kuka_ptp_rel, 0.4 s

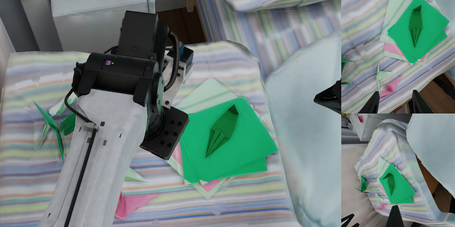R joints -38 123 103 -66 -42 5, 407 -316 126, 46 50 -73, -49 -55 -68, 0. L joints -23 110 99 -64 6 18, 387 -38 156, 21 -19 -96, -67 -74 1, 49. Camera 63 13 810, 47 -11 -87, -22 -98 0

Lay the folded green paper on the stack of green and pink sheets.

END
